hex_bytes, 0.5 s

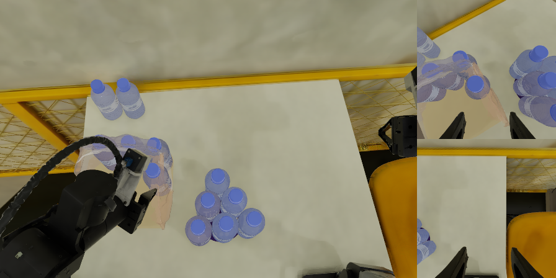R 351 515 232, -3 89 46, 100 0 8, 51. L -136 606 152, 35 72 59, 85 1 -52, 51. Camera 821, 0 92 39, 100 0 0

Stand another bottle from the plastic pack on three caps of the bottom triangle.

80080080080080080071B7E97569098498047AE701
